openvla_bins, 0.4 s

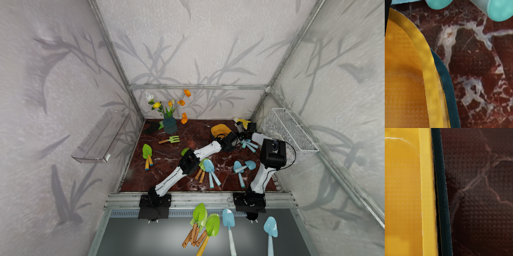R 367 57 1024, -42 -1 91, 89 -19 41, 38. L 323 144 938, 58 18 80, 36 82 -45, 41. Camera 895, 1 -65 -76

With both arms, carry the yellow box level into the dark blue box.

131 120 88 127 128 127 222 108 123 89 127 128 128 230
